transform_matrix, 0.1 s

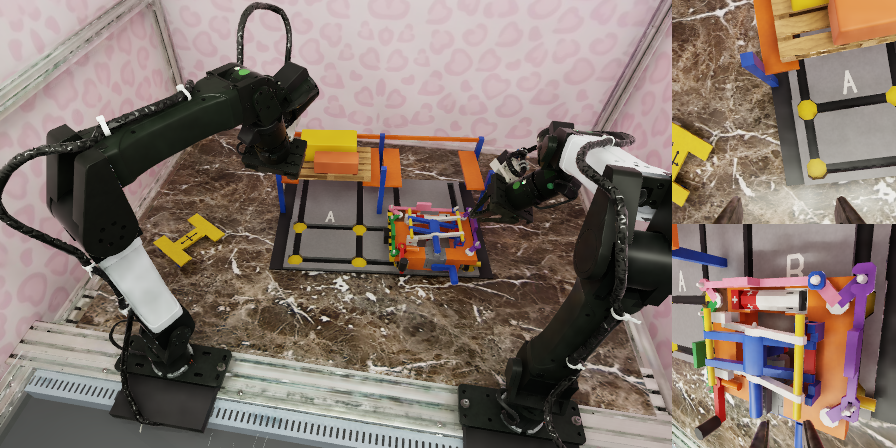R 336 -234 144, 20 55 -81, 10 -83 -54, 18. L 311 164 227, 42 5 -91, -7 -99 -9, 52. Camera -278 -32 746, 67 10 -74, 15 -99 0
right matrix: 0.976 0.097 0.196 0.336 -0.028 -0.833 0.553 -0.234 0.217 -0.545 -0.810 0.144; gripper: 0.018
left matrix: 0.906 -0.065 0.417 0.311 -0.096 -0.994 0.053 0.164 0.411 -0.088 -0.907 0.227; gripper: 0.052

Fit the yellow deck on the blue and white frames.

right matrix: 0.975 0.098 0.197 0.336 -0.028 -0.833 0.552 -0.234 0.218 -0.544 -0.810 0.144; gripper: 0.020
left matrix: 0.907 -0.135 0.399 0.299 -0.149 -0.989 0.004 0.190 0.394 -0.064 -0.917 0.224
